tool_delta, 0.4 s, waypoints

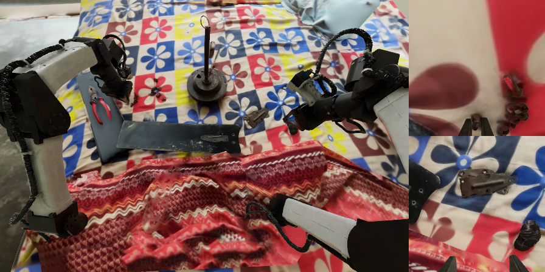R 289 415 240, -23 91 35, 85 1 53, 48. L -334 566 398, -3 100 -3, 99 2 -11, 9. Camera 577, 2 93 37, 100 -2 0

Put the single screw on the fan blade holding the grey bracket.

R500500500500500500501 L504504501497501501491
